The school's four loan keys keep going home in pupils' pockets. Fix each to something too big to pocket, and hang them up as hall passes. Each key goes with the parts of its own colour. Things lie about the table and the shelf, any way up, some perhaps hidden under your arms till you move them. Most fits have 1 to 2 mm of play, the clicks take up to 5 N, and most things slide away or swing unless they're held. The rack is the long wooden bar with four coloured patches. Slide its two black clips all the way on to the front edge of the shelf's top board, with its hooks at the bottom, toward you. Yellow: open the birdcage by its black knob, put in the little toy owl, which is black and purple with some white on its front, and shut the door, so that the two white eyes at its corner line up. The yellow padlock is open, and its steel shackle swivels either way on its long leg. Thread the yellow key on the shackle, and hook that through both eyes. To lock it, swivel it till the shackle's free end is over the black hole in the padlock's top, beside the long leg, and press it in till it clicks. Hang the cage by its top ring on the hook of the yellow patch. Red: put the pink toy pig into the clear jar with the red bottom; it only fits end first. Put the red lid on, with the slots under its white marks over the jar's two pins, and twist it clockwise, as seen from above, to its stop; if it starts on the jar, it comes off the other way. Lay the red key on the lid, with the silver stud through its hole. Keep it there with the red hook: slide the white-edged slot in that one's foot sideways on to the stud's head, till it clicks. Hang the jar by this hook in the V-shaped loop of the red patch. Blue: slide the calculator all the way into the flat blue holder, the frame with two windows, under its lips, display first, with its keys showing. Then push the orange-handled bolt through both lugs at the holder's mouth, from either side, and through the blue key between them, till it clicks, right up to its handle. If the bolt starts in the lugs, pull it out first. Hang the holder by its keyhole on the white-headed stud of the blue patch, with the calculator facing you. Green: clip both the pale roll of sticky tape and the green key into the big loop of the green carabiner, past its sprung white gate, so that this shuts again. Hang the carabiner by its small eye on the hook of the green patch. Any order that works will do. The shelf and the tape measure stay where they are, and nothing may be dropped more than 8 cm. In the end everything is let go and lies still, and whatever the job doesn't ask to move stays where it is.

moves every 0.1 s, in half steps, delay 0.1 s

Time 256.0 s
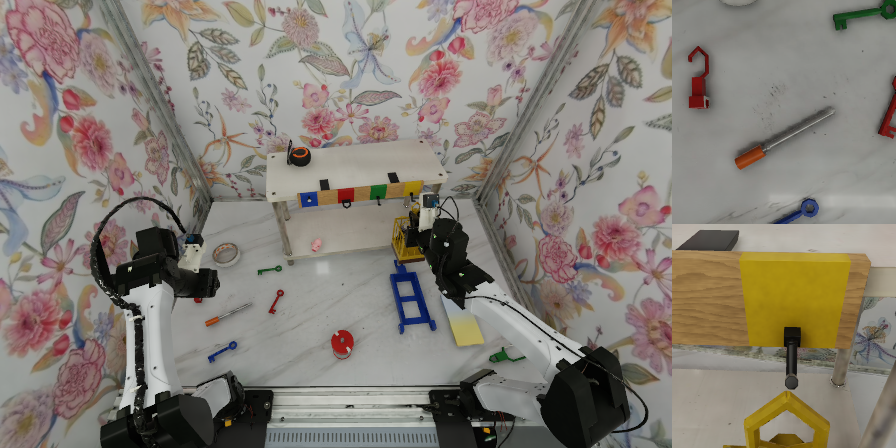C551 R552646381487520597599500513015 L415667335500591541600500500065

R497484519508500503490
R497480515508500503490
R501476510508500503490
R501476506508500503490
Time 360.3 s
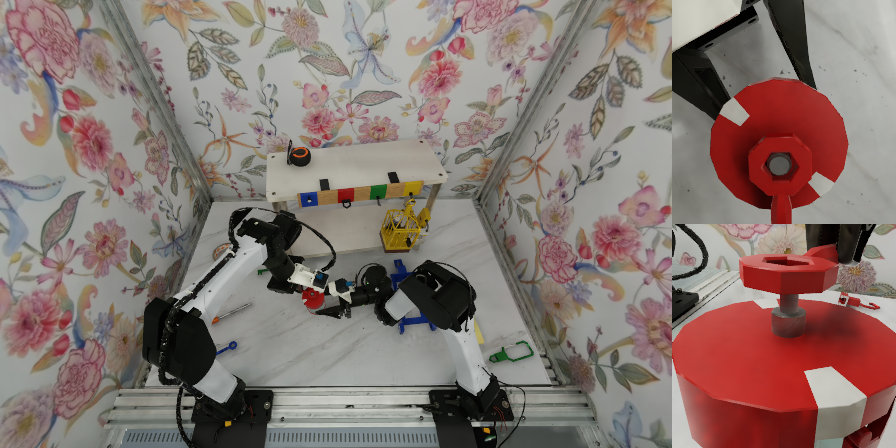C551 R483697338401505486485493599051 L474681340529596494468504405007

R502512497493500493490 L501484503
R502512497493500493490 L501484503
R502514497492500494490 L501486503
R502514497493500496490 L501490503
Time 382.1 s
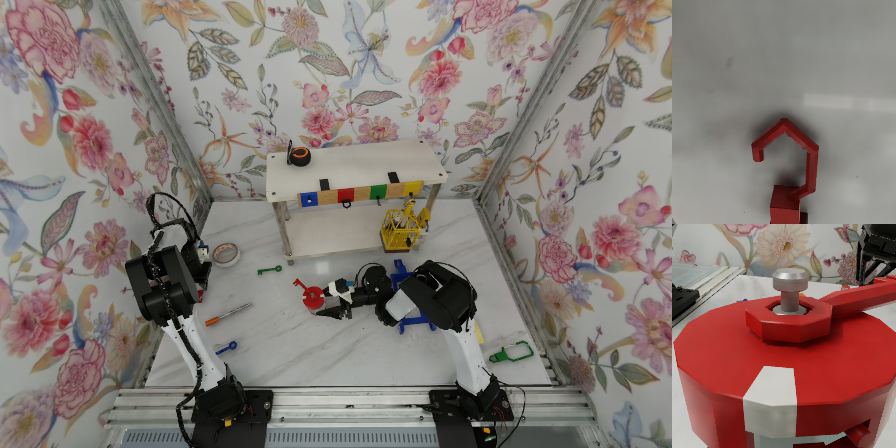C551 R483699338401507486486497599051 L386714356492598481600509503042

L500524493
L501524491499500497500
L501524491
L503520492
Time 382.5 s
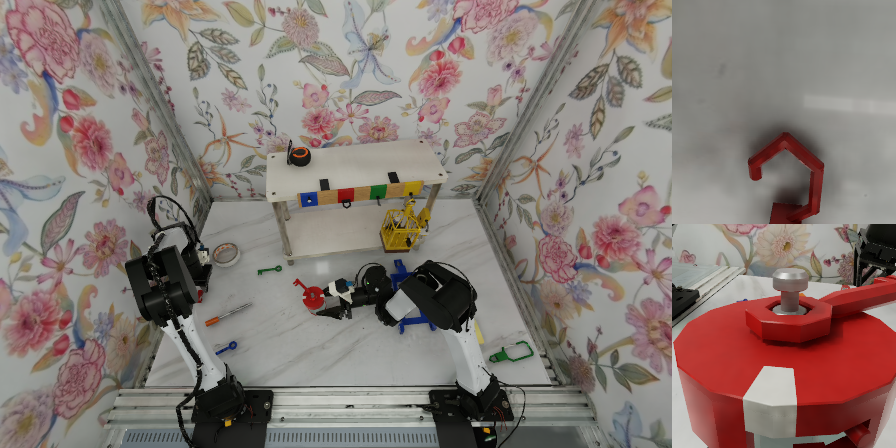C551 R483699338401507486486497599051 L386716355491598481599509504042

L503518492
L503516492
L503514492
L503512492
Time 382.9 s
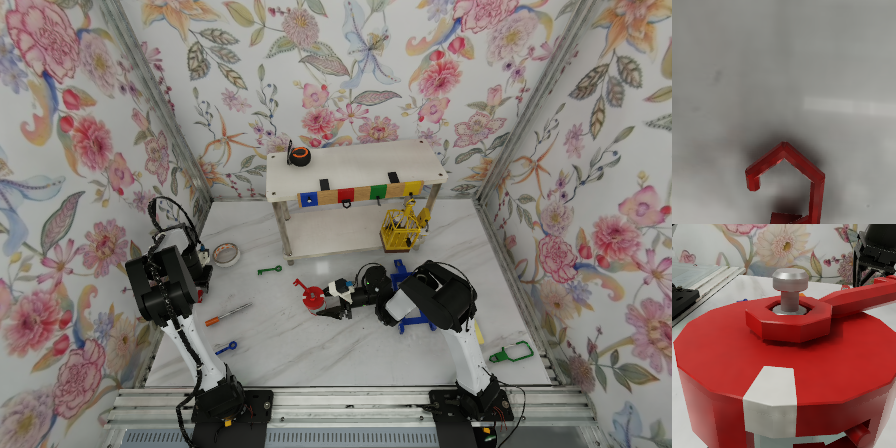C551 R483699338401507486486497599051 L386717355491598481599510504042

L502508497
L504506498
L504504498
L504504498
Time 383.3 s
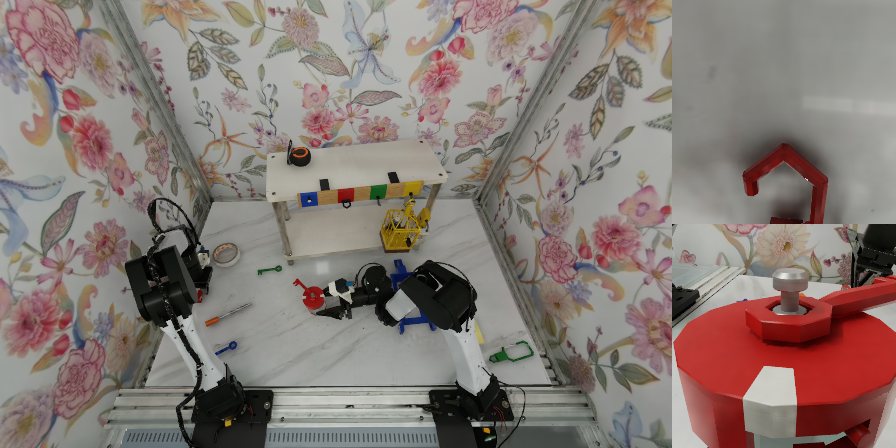C551 R483699338401507486486497599051 L386718354492598481600509504042

hold
hold
hold
L500502500498498499460
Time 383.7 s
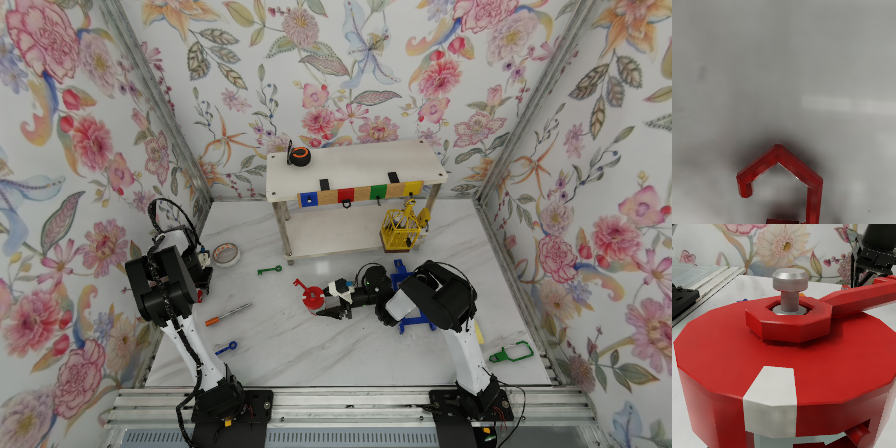C551 R483699338401507486486497599051 L386718354492598481600508504042

L500502500498498499460
L500502500498500499480
L500502500498500499488
L500502500498500499488
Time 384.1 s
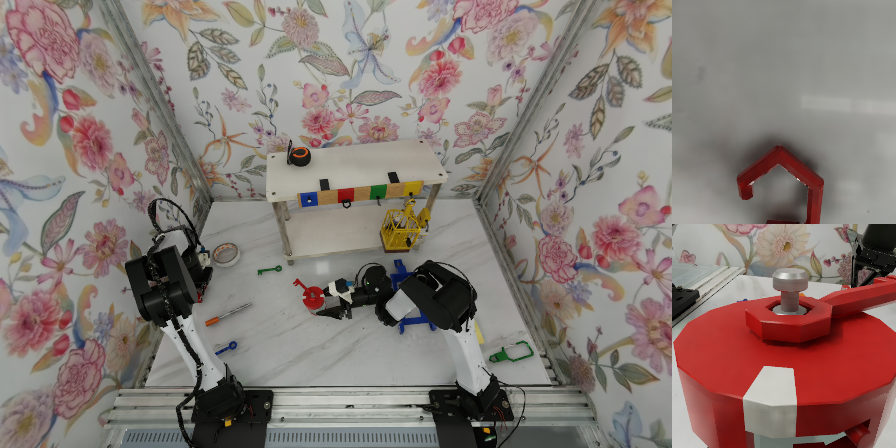C551 R483699338401507486486497599051 L386718354493598481600508504013

L500502500498500499488
hold
hold
hold
hold
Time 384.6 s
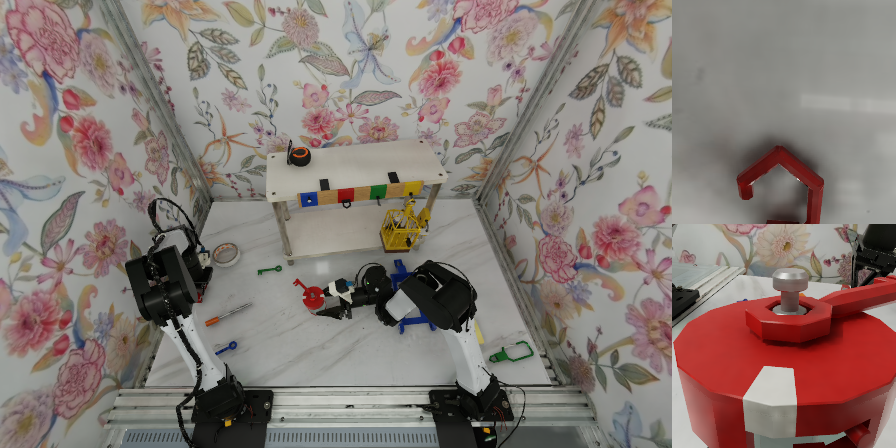C551 R483699338401507486486497599051 L386718354493598481600508504013

L506478499501500496490
L512456496500502493490
L524440504509506489490
L533428515520512487490
L562420512533520479490
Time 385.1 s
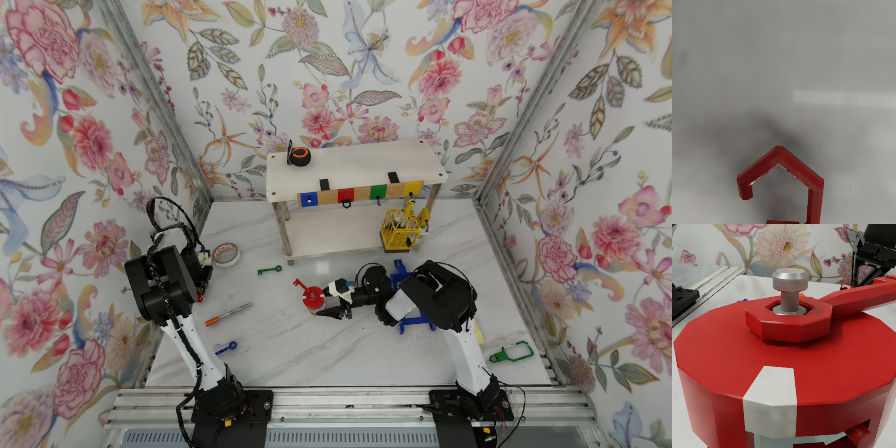C551 R483699338401507486486497599051 L388716354498598480600503503013

L585410509542526473490
L614406494548530467490
L631408494552534465490
L640410492554538462490
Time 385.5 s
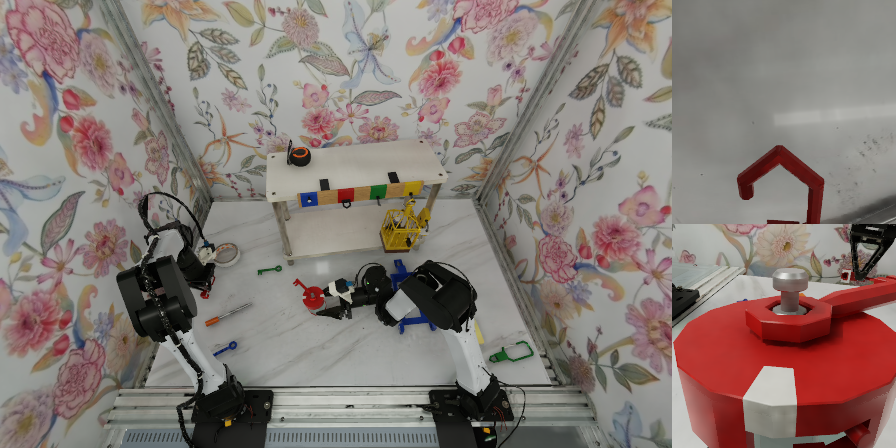C551 R483699338401507486486497599051 L399706352510599495599490493013

L639410496558538459490
L637410500561536459490
L637410500561536459490
L639408501564536458490
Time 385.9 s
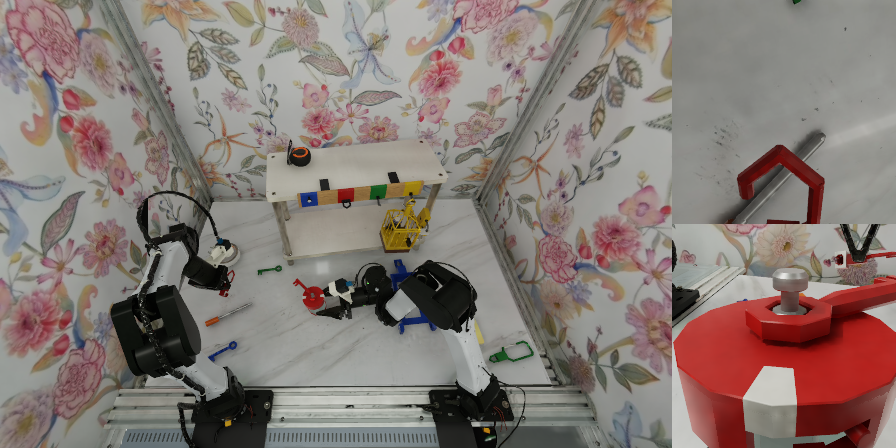C551 R483699338401507486486497599051 L419694349529595514593475473013

L639406501564536458490
L636404501565536457490
R499500502498500499490 L635402503566536458490
R516480508500506500490 L634398505568534456490
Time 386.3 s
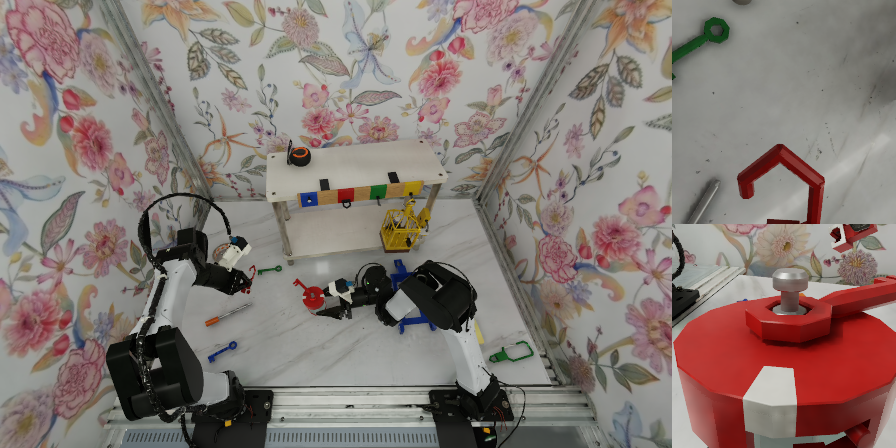C551 R483699338401507486486497599051 L439683346550582529581468451013

R535460516499512502490 L634394505568534456490
R548444518499516502490 L633386506570534455490
R552436520499518504490 L633380506570534455490
R549446506493518503490 L634378498571534454490
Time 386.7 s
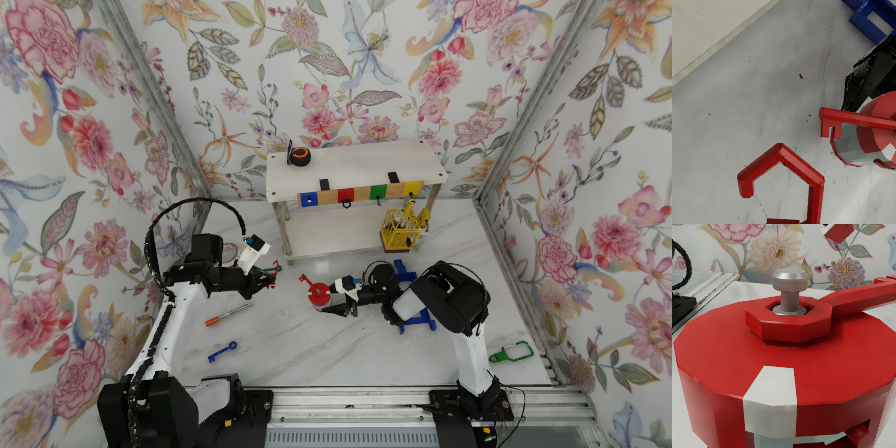C551 R489692339401506490490495599051 L459673345569562538565470430013

R544458491488516499490 L634374490571536454490
R538466472484512499490 L628378481569536454490
R530466462486508500490 L623378478569536454490
R527470456488506499490 L610390475562532457490
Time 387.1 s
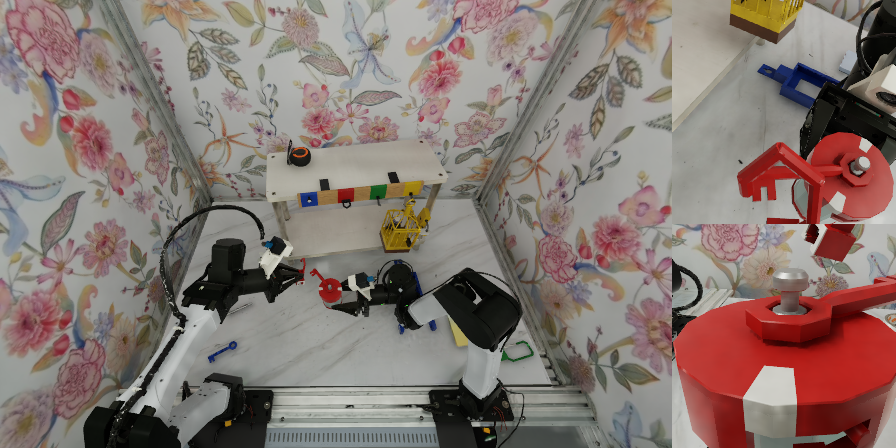C551 R496684335400504496496496600051 L479663342585539536546479414013

R525474454488506499490 L600398473558530459490
R525472454494506501490 L588408472550528464490
R525468454498508503490 L581422475544524467490
R518482473496506502490 L560448468535518473490
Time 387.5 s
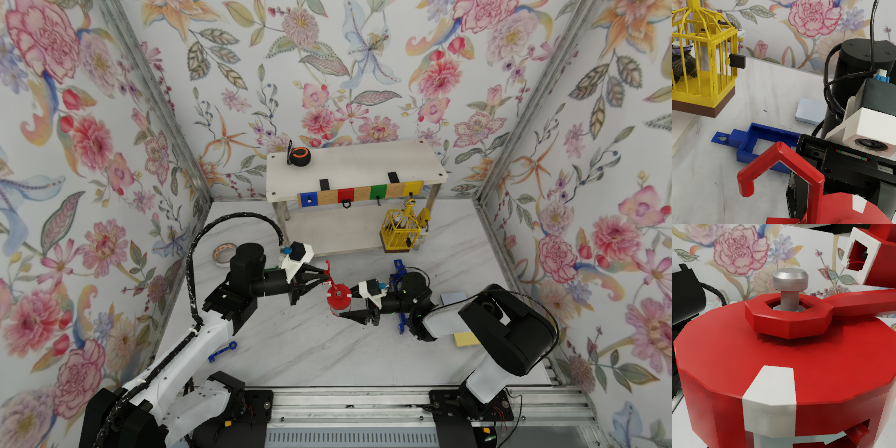C551 R501677327400501497497497600051 L496656337595521525528488405013

R508494491496506499490 L540468457530512477490
R498508506492506497490 L518466469527504482490
R497514508491506496490 L508456481525500483490
R497510512492506497490 L505446482523502484490
